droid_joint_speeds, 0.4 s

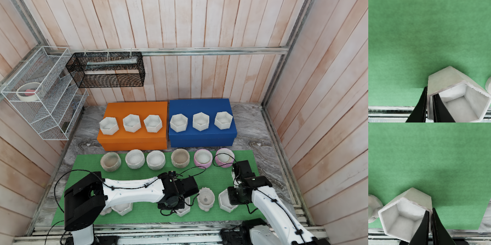R joints 9 55 28 -52 2 5, 157 -286 37, 19 0 -98, 4 -100 0, 7. L joints -69 108 71 -51 -8 -68, 146 -10 28, 15 2 -99, -2 -100 -2, 7. Camera -120 -64 885, 64 -1 -77, -3 -100 -1

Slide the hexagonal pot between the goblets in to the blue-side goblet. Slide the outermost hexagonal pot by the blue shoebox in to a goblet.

[0.20, 0.03, 0.01, 0.02, 0.02, 0.21, 0.93, -0.02, 0.10, 0.14, -0.04, 0.00, -0.02, 0.93]
